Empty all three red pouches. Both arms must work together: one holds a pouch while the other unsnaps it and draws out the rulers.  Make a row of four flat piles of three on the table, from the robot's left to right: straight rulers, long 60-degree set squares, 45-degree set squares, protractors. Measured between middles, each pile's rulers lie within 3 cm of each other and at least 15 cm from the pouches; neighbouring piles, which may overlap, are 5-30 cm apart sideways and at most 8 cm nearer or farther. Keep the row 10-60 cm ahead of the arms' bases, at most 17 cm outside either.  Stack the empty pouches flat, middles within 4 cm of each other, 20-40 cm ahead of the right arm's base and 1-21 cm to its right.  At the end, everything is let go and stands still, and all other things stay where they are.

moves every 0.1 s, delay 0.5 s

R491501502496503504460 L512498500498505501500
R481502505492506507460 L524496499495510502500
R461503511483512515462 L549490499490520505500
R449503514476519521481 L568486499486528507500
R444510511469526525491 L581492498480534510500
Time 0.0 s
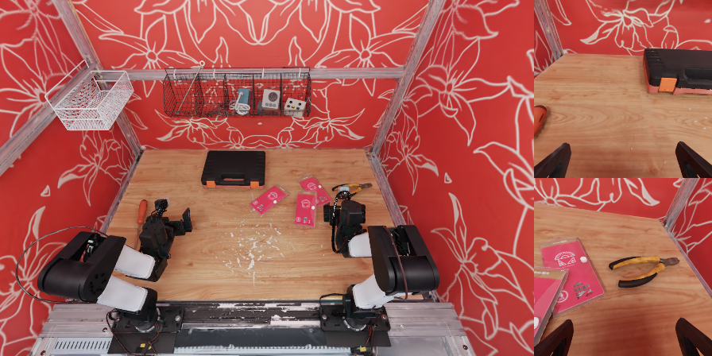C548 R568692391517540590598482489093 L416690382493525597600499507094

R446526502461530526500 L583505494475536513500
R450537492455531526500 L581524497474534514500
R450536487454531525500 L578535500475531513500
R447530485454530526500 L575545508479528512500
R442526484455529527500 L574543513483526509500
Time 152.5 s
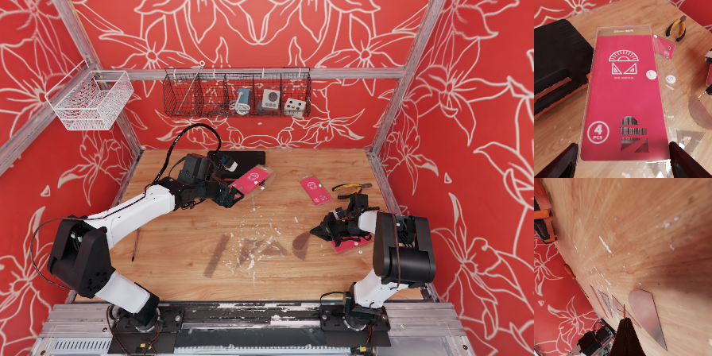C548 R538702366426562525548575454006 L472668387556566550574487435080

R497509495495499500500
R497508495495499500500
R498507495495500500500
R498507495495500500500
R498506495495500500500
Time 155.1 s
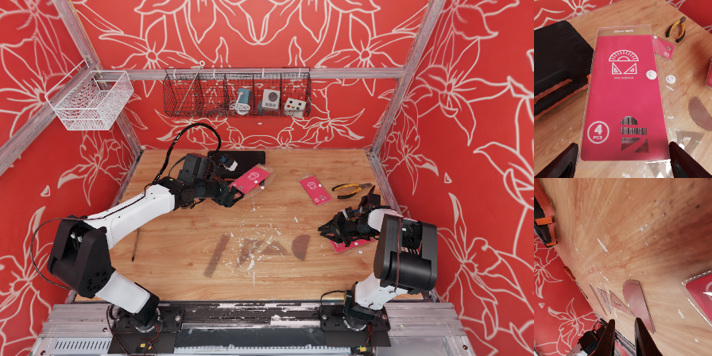C548 R544696365428564527548574453014 L472668387556566550574487435080

R447458566519522506500
R458456564517518506500
R466453559516514506500
R480458545512511505500
R487465532509508504500
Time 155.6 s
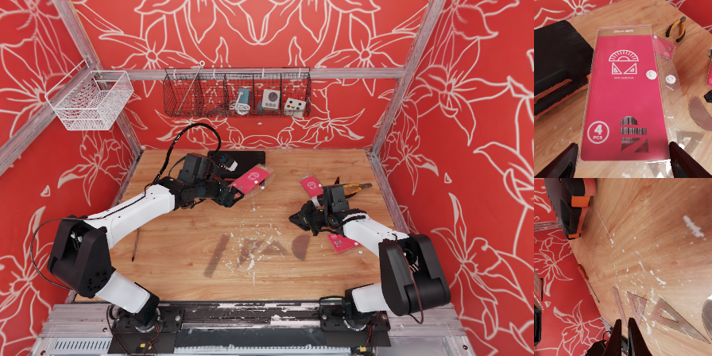C548 R517687372429559537547580462008 L472668387556566550574487435080

R493475519507505503500
R497482513506503502500
R499487510505502501530
R499487509505502501530
R498487509505502501516
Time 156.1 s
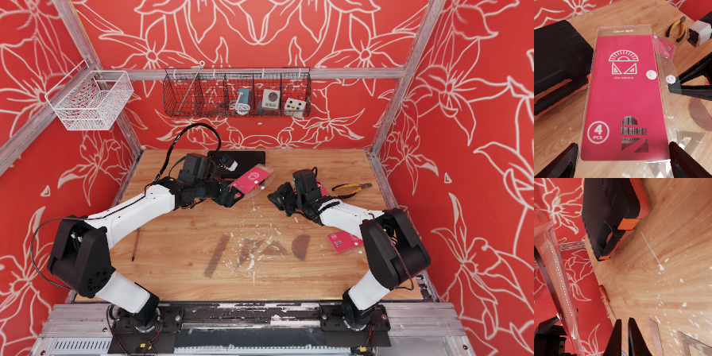C548 R501678389433553553539585465008 L472668387556566550574487435080

R498487508505501502500
R498488507504501502500
R498491505504500502500
R498492504503500501500
R499494503
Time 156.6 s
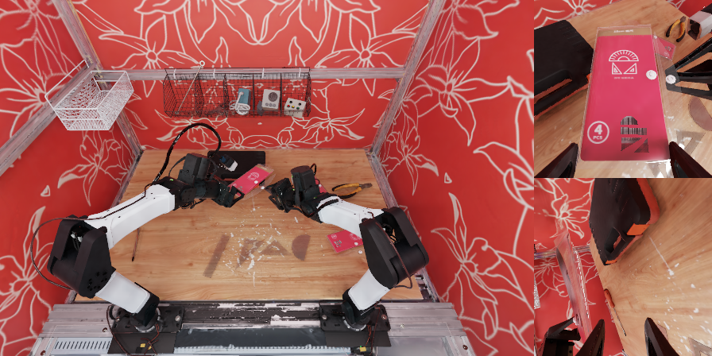C548 R500675391434551555538586465037 L472668387556566550574487435080

R499495502
R499497501
R499498501
R499498501
R499498501
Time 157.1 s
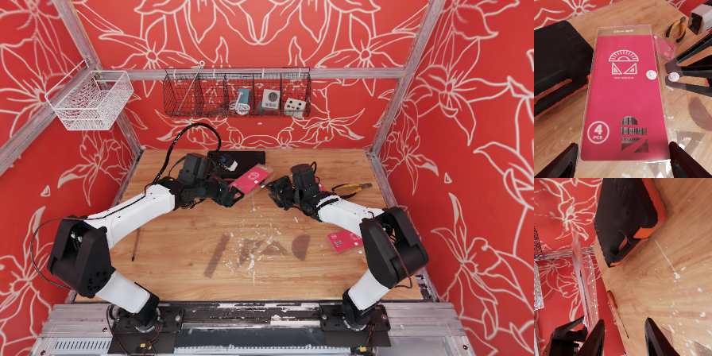C548 R500673392434550557537587467038 L472668387556566550575487435080

hold
hold
hold
hold
hold
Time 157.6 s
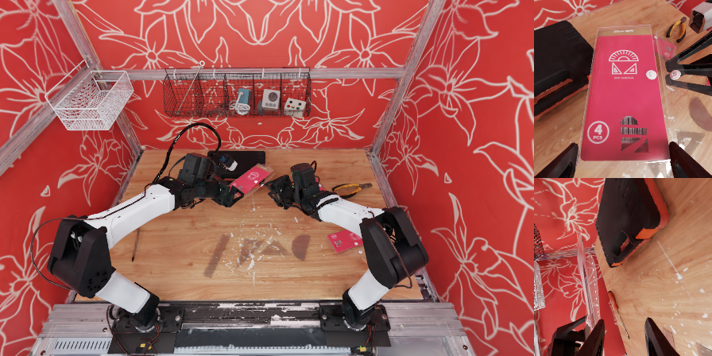C548 R499672392434549557537587468038 L472668387556566551575487435080

hold
R505503495
R509504491
R517503484502500502516 L500499499502500503490
R523501478504500505516 L500497499505500506490
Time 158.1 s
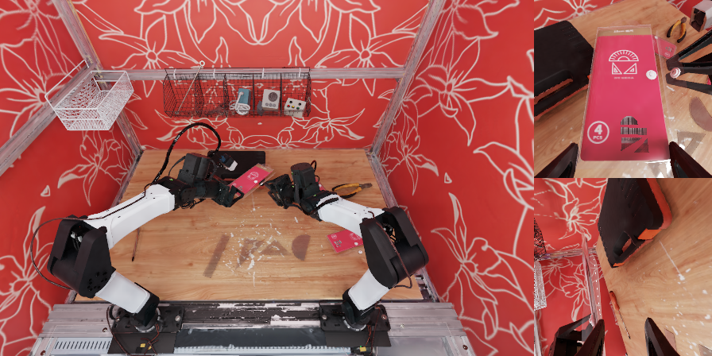C548 R499672393434548558537588468038 L472668387556566551575487435080

R521490479510500512508 L500492499514499516490
R515478486516499518500 L499485499523499526490
R507473491517498521500 L498479500529498531490
R504471493517498521500 L493472502533497533490
R502473495513498517500 L490470505534495532490
R502479495509498512500 L489470506533494531490
R502488496504499507500 L489473507529494527490
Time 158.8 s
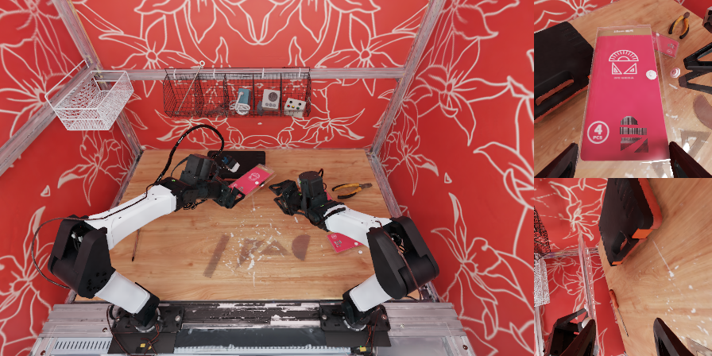C548 R505673388433542561532591473053 L473669386552567553574495433080

R503498495500499504500 L487476506526494523490
R504505494498499502500 L486480507519494515490
R504508494497499502500 L486486506513494510490
R503507495497500501500 L487491505505494502490
R502503497 L488495503500495496490
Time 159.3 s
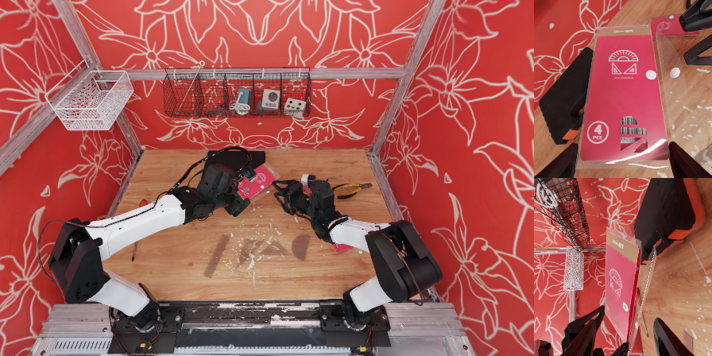C548 R505665387426517565515598491053 L478664383531562572563543435080

L488502503489496484490
L489508504479496474490
L488513503470496465490
R500498499 L494513500466498459490
L501511497468500460490
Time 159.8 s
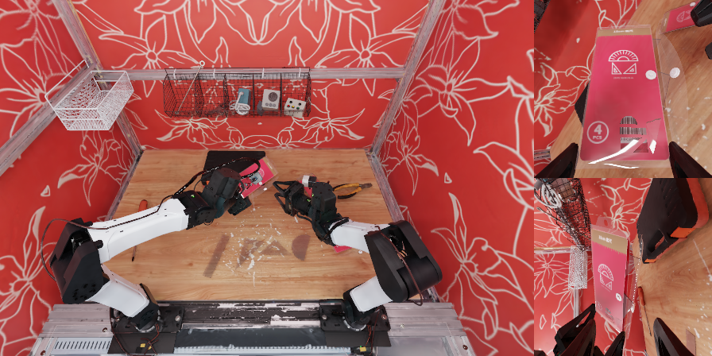C548 R506666386425516565512599490053 L477661384521555581556561444080

L506511494470501464490
R498501502 L510508492479502475490
R495502505 L509505491486502484490
R487504512 L507501492492502491490
R479505521 L503501495496501495490
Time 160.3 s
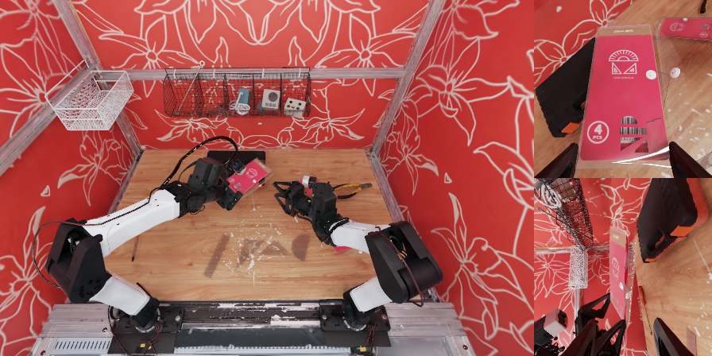C548 R506665386425515565512599490053 L470666389537565566574523437080

R475505525 L500502498497500498490
R476501524 L498502499
R485497517 L497502500
R490496512 L497502500
R495497508 L498502500
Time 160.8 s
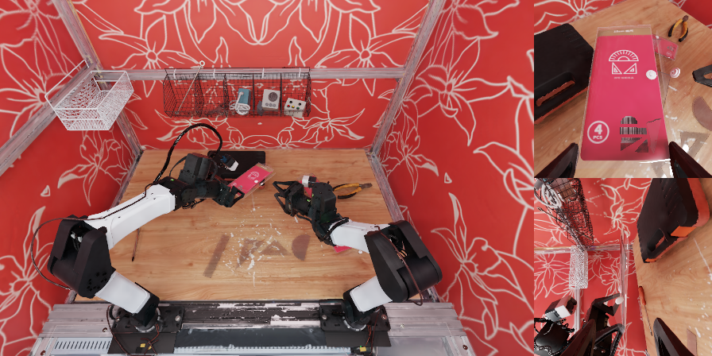C548 R505666387425516564512599489053 L472668387555566551574489434080

R495498507
R495499507
R495499507
R496499505
R498500503
